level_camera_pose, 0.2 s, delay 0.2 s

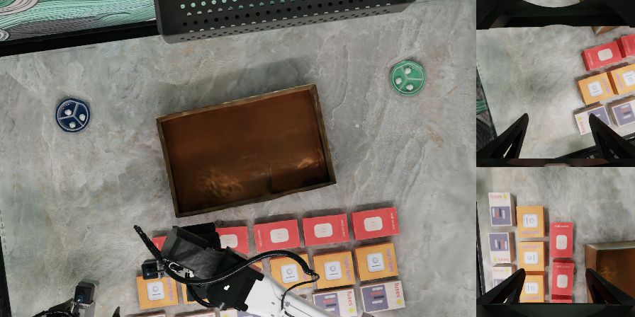R -91 1159 -147, -36 93 -6, -13 1 99, 90. L -279 1156 -242, 9 89 46, 98 -1 -17, 90. Camera 1273, 0 100 4, 100 0 0
R477790213464593494487501599090 L430789190509589546598499483090

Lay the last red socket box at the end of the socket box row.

R478789213464593494486501599090 L430789190509589546598499482091
